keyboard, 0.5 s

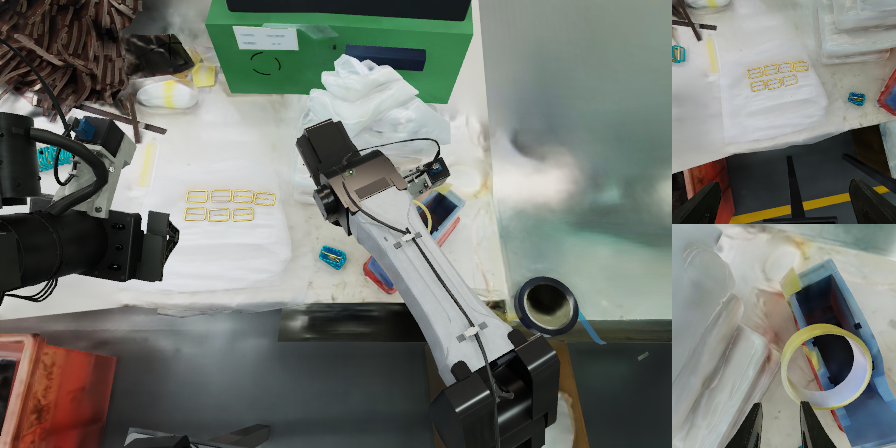R 85 600 295, 40 82 41, 40 25 -88, 28. L -230 433 176, 9 88 47, 98 -1 -17, 91. Camera 743, 0 92 39, 100 0 0

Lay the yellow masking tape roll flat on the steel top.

R> d5 f7 w3 j1
